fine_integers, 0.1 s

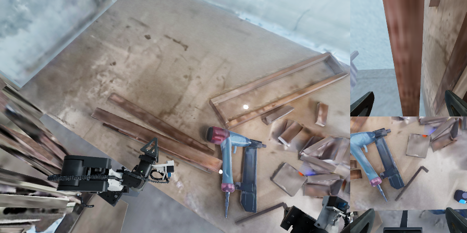R 277 -352 310, 44 1 -90, 0 -100 -1, 94. L 266 181 146, 98 18 -1, -1 3 -100, 94. Camera 119 -9 955, 34 21 -92, 54 -84 0
27676,-35185,30993,-30534,63,-7054,9400,26620,18096,14639,-12750,10950,-10480,9400

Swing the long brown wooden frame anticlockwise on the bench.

27674,-35183,30996,-30533,63,-7054,9400,27748,17896,14533,-12713,11152,-10881,9400
